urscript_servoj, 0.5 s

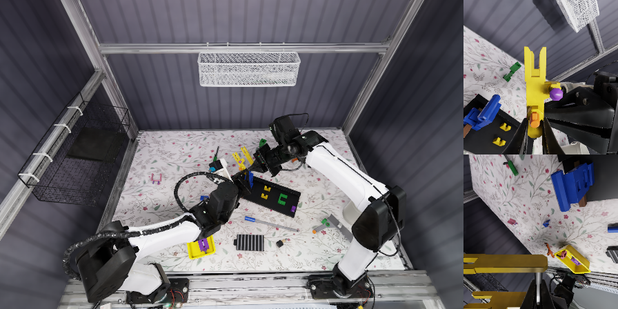R joints 30 100 96 -54 -28 81, 338 -20 230, 16 64 -75, -64 -52 -57, 7. L joints -54 79 42 26 -27 -55, 314 9 233, 89 -43 -17, -17 -64 75, 16. Camera -123 62 872, 63 -1 -78, -2 -100 0
servoj([0.5155, 1.7450, 1.6705, -0.9466, -0.4849, 1.4133]) # right
rq_move(237) # right
servoj([-0.9352, 1.3802, 0.7402, 0.4551, -0.4768, -0.9577]) # left
rq_move(213) # left

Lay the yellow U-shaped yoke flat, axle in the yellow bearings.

servoj([0.5155, 1.7471, 1.6705, -0.9466, -0.4827, 1.4134]) # right
rq_move(255) # right
servoj([-0.9372, 1.3683, 0.7354, 0.4431, -0.4726, -0.9537]) # left
rq_move(172) # left
